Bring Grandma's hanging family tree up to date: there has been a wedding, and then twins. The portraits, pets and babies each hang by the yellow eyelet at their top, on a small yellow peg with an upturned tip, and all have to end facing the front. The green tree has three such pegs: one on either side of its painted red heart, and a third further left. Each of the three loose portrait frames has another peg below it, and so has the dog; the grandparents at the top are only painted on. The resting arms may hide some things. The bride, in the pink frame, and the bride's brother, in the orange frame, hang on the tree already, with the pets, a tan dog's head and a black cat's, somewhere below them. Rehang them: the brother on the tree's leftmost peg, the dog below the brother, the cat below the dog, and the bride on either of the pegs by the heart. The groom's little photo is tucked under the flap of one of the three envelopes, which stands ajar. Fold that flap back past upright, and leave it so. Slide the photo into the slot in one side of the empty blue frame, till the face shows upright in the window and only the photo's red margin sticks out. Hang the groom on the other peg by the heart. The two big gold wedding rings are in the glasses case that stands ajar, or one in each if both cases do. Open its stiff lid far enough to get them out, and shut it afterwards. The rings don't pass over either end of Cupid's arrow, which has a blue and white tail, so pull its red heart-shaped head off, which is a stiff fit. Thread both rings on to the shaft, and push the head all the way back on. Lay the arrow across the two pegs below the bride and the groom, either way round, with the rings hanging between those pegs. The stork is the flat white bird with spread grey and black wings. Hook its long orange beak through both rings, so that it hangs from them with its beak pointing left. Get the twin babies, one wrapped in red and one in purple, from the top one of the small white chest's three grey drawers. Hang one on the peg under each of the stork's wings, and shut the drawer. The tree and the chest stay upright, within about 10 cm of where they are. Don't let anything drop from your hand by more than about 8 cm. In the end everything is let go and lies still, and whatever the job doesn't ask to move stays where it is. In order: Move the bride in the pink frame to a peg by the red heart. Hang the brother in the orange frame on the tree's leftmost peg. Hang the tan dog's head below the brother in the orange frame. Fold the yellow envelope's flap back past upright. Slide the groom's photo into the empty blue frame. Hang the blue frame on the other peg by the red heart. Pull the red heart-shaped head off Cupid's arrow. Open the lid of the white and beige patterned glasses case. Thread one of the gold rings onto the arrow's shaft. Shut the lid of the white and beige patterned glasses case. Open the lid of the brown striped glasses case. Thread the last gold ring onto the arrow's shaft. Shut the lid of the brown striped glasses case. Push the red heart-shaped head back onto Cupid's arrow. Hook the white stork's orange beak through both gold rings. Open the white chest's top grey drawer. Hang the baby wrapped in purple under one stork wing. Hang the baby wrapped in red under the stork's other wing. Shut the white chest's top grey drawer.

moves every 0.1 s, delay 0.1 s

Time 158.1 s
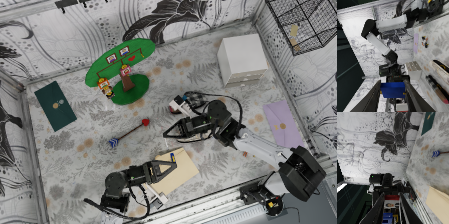C574 R499717290404505471501599515031 L509714266597499526497599515046

R501494498
R501494499
R502494498
R502494498
R501494498
R501494498
R502494498
R502494498
R502494498
R502494498
R502494498
R501494499
R501494499
R501495499
R501496499
R501496499
R501496499
R501497499
R501497499
R500498499
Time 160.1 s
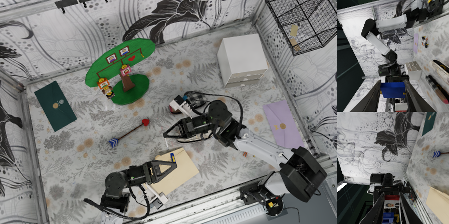C574 R499716290404505471500599516031 L509714266597499526497599515046

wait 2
R502500499
R503501497
R503501498
R502500499
